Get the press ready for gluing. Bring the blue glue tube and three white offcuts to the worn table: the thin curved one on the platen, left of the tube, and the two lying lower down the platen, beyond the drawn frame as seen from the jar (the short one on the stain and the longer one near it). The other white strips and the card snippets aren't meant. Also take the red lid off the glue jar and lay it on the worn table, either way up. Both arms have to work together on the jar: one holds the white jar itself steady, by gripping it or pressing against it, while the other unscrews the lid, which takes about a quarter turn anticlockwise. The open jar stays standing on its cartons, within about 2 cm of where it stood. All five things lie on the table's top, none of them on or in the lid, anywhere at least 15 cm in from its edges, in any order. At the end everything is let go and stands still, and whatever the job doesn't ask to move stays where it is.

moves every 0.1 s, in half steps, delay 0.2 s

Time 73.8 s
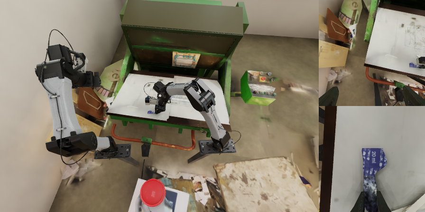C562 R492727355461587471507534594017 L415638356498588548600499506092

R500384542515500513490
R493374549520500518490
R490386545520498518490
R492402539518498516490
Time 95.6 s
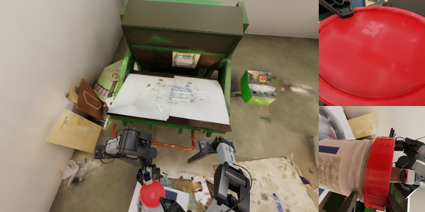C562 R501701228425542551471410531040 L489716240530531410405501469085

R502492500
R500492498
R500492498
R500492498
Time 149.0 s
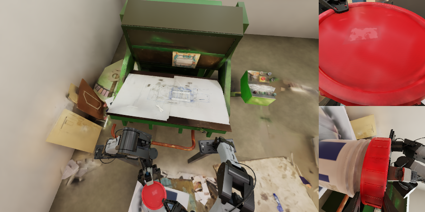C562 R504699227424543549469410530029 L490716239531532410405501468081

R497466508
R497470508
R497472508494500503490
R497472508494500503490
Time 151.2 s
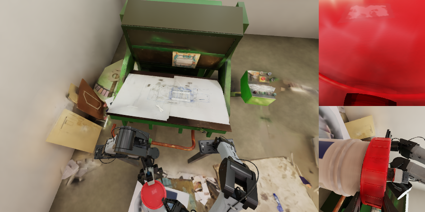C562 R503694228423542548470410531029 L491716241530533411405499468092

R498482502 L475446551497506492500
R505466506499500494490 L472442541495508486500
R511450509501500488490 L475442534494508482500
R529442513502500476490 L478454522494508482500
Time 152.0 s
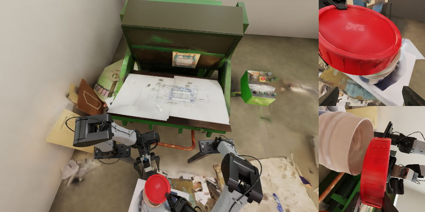C562 R509687235431548554455413520029 L487702254529534410405497468092

R536480525499500446490 L488502499
R525488528499498444490 L488504499495500507500
R517492535499498442490 L488504499495500509500
R513492533495494442490 L488504499497500506500
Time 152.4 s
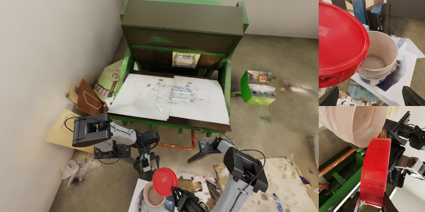C562 R516683242446560558434426515029 L487701254529533410405501470092

R517498533494492436490 L492504499
R522506538494490432490 L491502495
R524512542491490429490 L491498491494504503500
R526516546489488427490 L491492489492504499500
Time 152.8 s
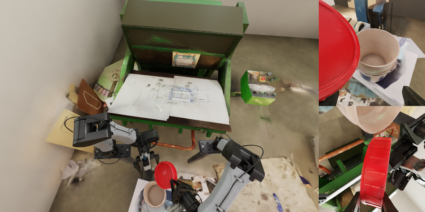C562 R515680249460571558418444513029 L487702256530534411406498467092

R530522545485486423490 L491486489490504497500
R533526547483484423490 L493484489489506495500
R535532549479484422490 L497480488491506491500
R537538549475482422490 L497476486489508487500
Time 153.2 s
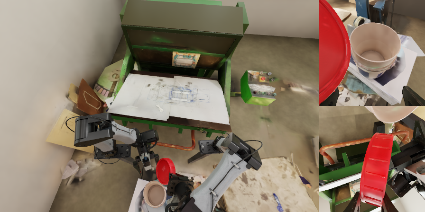C562 R514678256474581552406466507029 L486705256530538412406494465092

R541542546472480420490 L496470484487510485500
R540546544469476423490 L498466484486512481500
R522534524460470439490 L506480495495506486500
R512518503451464454490 L511500507506498495500
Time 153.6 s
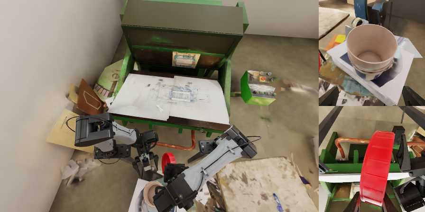C562 R516679267499591542400497504029 L485703254528533410405493468092

R510512497448462463490 L509512509510494503500
R506504495451464472490 L507516509511494505500
R505500491452468480490 L507516507511494507500
R505496485459472488490 L505516508509494509500
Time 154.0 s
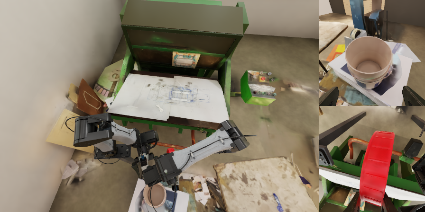C562 R517682274516595527402519491029 L485699253527527408404499471092

R502492482465478491490 L503512506507496507500
R504492478474484496490 L502508504
R502492474478490500490
R502492474482494500490
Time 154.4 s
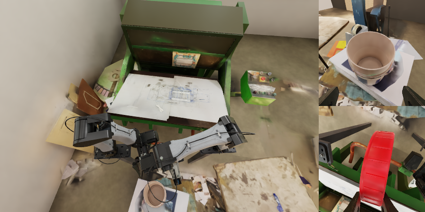C562 R517683276522596515406525477029 L486701254528531409405498470092

R502492478486496499490
R500494478486498501490
R498494482490500503490
R499494488492500503490
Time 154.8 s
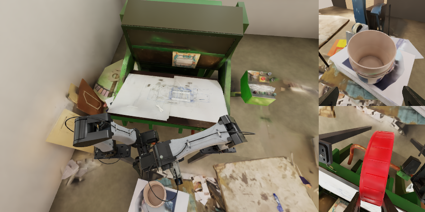C562 R517682275523597511407525473029 L486702254528532410405498469092

R499496492
R500498496
R498498498
hold
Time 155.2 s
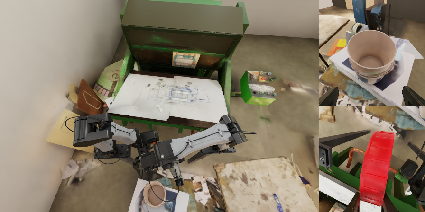C562 R517682273522597507407523472029 L486702254528532410405497469092

hold
R495498507502504500490
R493498515502506500490
R487498531500514502490
R482500546500520502490
R482500568502528502490
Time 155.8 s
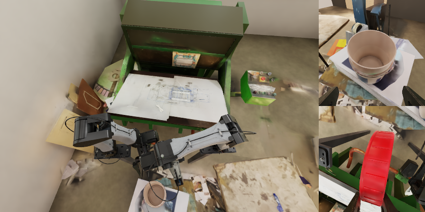C562 R517682274522597507406523473029 L486702254528532410405497469092

R483498580502534500490
R488498604502542500490
R491500617502548502490
R503500638502556502490
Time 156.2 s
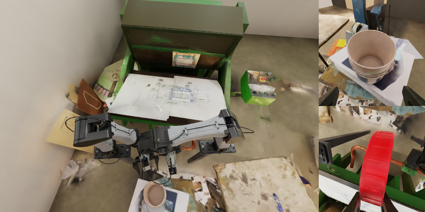C562 R515682286523597503403523490029 L486702254528532410405497469092

R516498651502562500490
R542498667502570500490
R557500673502576502490
R585500673502580500490
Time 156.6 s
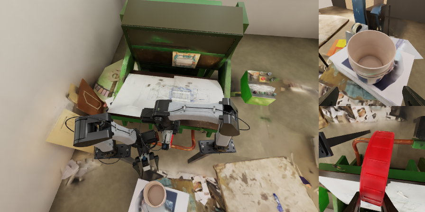C562 R517682310523597495406523523029 L486702254528532410405497469092

R606498665502580500490
R631498648502582500490
R645498635500582500490
R663498611500582498490
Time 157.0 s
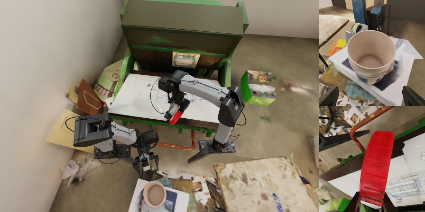C562 R532682340517597485427522565029 L486702254528532410405497469092

R674498594500582498490
R685498567500582498490
R691498548500582498490
R697500518500582498490
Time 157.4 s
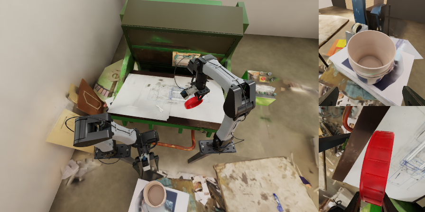C562 R562682359508597479468522592029 L486702254528532410405497469092

R698500495500582498490
R696500465500582498490
R692500446500582498490
R679500419498582500490
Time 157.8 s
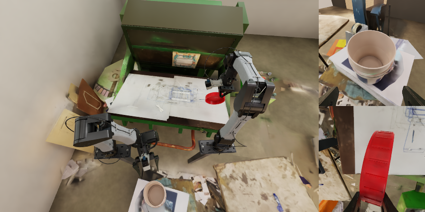C562 R597682362497598478517522596029 L486702254528532410405497469092

R671500401498582500490
R659504380500582498490
R652508369500582498490
R641516352500582496490
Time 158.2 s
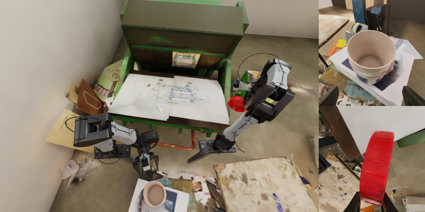C562 R629682347487598483561522576029 L486702254528532410405497469092

R635524339502582496490
R620538320499584494490
R606548305500584496490
R574556286498582498490
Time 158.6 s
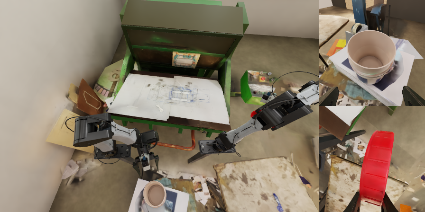C562 R653683320485599493591517537029 L486702254528532410405497469092

R551560272498582498490
R516560265498582498490
R488564264498580500490
R459568279498574500490
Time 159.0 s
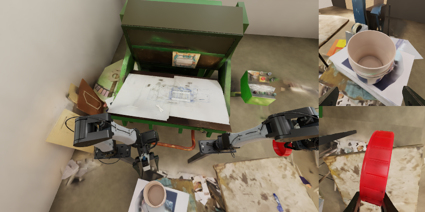C562 R667689282492600500599508488029 L486702254528532410405497469092

R442570295500568502490
R429572322500560502490
R425576340500554502490
R429574368500544502490
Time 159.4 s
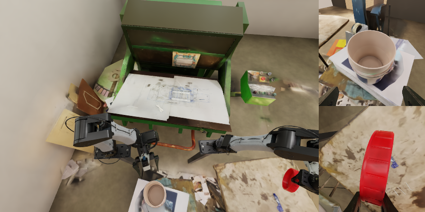C562 R662695243500600500584500446029 L486702254528532410405497469092

R429574386500540504490
R438570414502532504490
R443564429502526504490
R458552456505518506490
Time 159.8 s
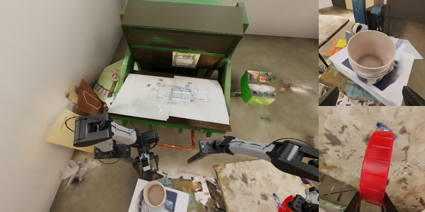C562 R652703218504600495567494426029 L486702254528532410405497469092

R467548475507512505490
R481540492507506505490
R490534499507504505490
R490534505507502507490
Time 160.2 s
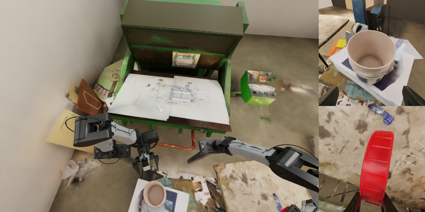C562 R646706209504600493559492420028 L486702254528532410405497469092

R490534505507502507490
R490534505507502507490
R490534505507502507490
R492528503507502505490
R492516501
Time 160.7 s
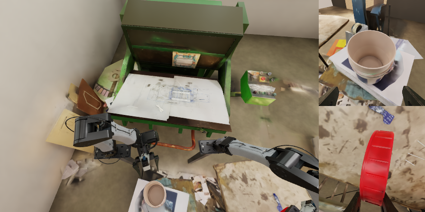C562 R646708209504600494559493420028 L486702254528532410405497469092

R494506499
hold
hold
hold
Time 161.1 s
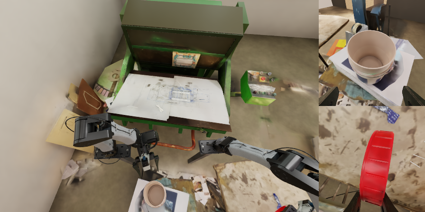C562 R645710209502600496559495419028 L486702254528532410405497469092

hold
R500504500498502500490
R500506498496502498490
R502512498489502495490
R500516500485502491490
R502514498479502488490
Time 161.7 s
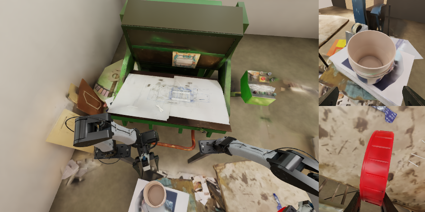C562 R646711208504600494558493419028 L486702254528532410405497469092

R506504495472502483490
R509498489466502477490
R509498489466502477490
R507508493468502479490
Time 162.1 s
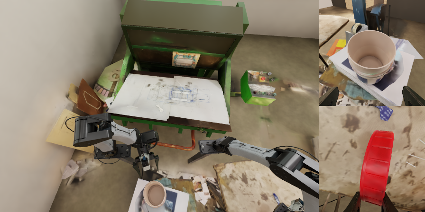C562 R646720207511598482556479420028 L486702254528532410405497469092

R507514493468502479490
R507516493466502479490
R507518493466502479490
R507526493468502481490
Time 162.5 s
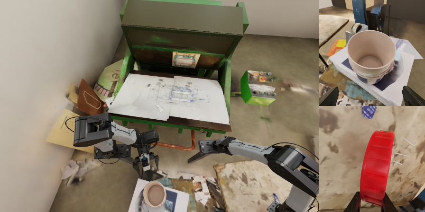C562 R648726204524589462551455426028 L486702254528532410405497469092

R506542497472502483490
R503564506477502486490
R501572510479502486490
R503568508479502486490
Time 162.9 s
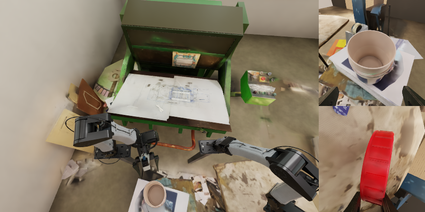C562 R650729199536573442541431440028 L486702254528532410405497469092

R505562508479500486490
R505552508483500490490
R507546509485500493490
R509530507489500495490
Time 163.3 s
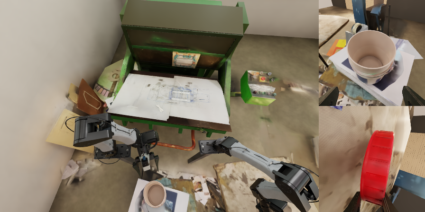C562 R650739197543558430532418452028 L486702254528532410405497469092

R511516505492500497490
R514506499494498497490
R514510499
R514514497
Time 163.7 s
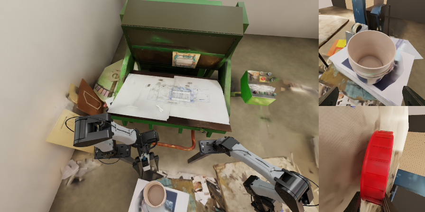C562 R650744198544552427529415456028 L486702254528532410405497469092

R512518499
R510516501
R508514503
R509514505
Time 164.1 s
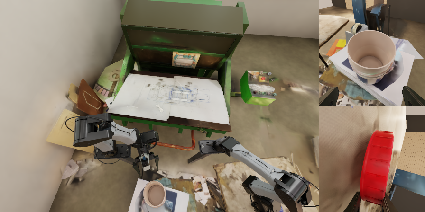C562 R650745197545550426527413458028 L486702254528532410405497469092

R509514505
R507512507
R507512507
R505512508
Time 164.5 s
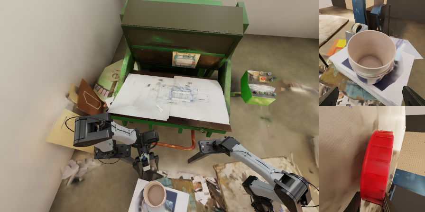C562 R651745197545549425527413459028 L486702254528532410405497469092

R503512506
R501510508
R501510506
R501510508
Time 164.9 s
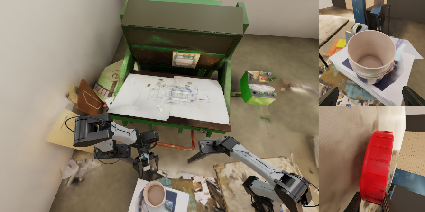C562 R651745197544549425527413459028 L486702254528532410405497469092

R501510508
R501510508
R501510508
R501510508
R501510508
R501510508
R501510508504498502514
R501510508504498502513
R501504506502498500509
R507480493495500494500
R507476491495500494500
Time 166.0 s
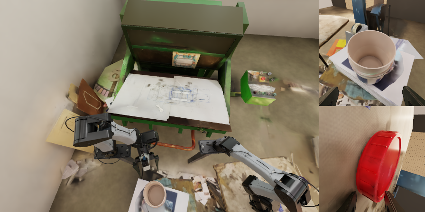C562 R650750199543554427530416456040 L486702254528532410405497469092

R507478491495500494500
R502478500498500496500
R495480509500500500500
R484476524506500503500
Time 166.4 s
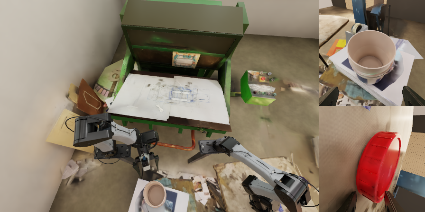C562 R651749199543553427530415456040 L486702254528532410405497469092

R481466532511500507500
R486438525513502507500
R493416515511502505500
R500398502
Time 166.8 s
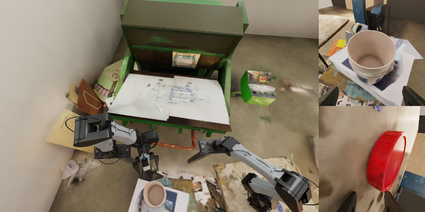C562 R647749204541561432535420450040 L486702254528532410405497469092

R502394496495502494500
R500412498
R498426500
R498444500
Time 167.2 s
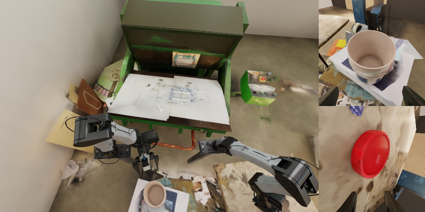C562 R647734205540563433536422448040 L486702254528532410405497469092

R498454500
R496472502
R496484502
R496490502
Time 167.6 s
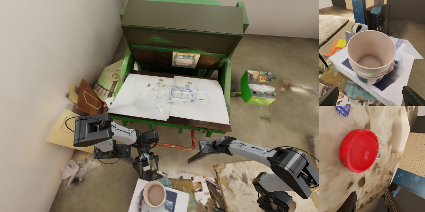C562 R647726205540562433535422449040 L486702254528532410405497469092

R496492502
R496490502
R496490502
R496490502
R498494500
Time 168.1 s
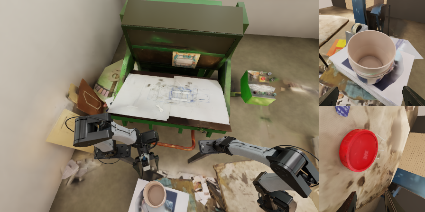C562 R647726205540562433535422448040 L486702254528532410405497469092

hold
hold
hold
hold
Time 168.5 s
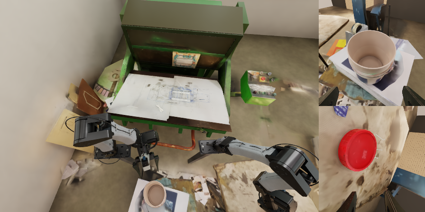C562 R647725205540562433535422448040 L486702254528532410405497469092

hold
hold
hold
hold
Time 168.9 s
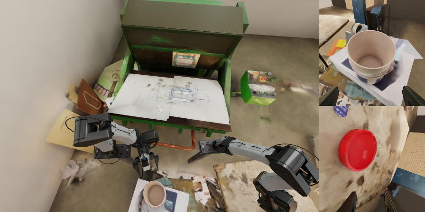C562 R647725205540562433535422448040 L486702254528532410405497469092

hold
hold
hold
hold
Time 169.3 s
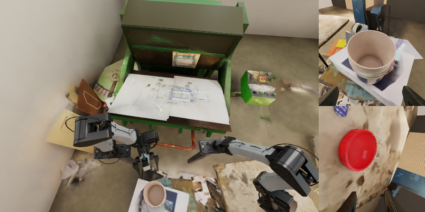C562 R647725205540562433535422448040 L486702254528532410405497469092

hold
hold
hold
hold
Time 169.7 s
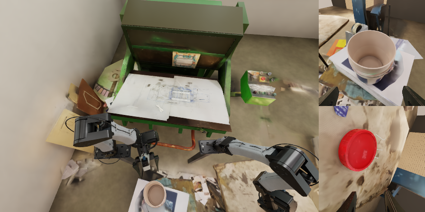C562 R647725205540562433535422448040 L486702254528532410405497469092

done
